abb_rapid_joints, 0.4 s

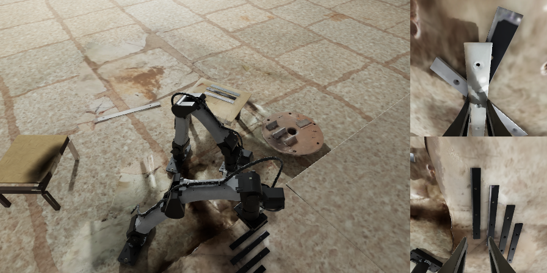R joints 16 129 138 -94 0 -40, 424 -110 191, 9 3 -100, 83 -56 6, 32. L joints -9 97 53 -37 3 86, 300 171 21, 14 -8 -99, -99 9 -14, 24. Camera 408 -583 1112, -21 66 -72, 95 31 0
T_ROB_R: MoveAbsJ [15.8,128.7,138.3,-93.9,-0.3,-40.3], vmax, fine, tool0;
T_ROB_R: g_MoveTo 32.4;
T_ROB_L: MoveAbsJ [-9.3,97.0,52.7,-37.3,3.1,85.8], vmax, fine, tool0;
T_ROB_L: g_MoveTo 23.6;

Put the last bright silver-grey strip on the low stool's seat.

T_ROB_R: g_MoveTo 32.8;
T_ROB_L: MoveAbsJ [-9.3,96.1,53.8,-39.3,3.2,85.8], vmax, fine, tool0;
T_ROB_L: g_MoveTo 0.0;
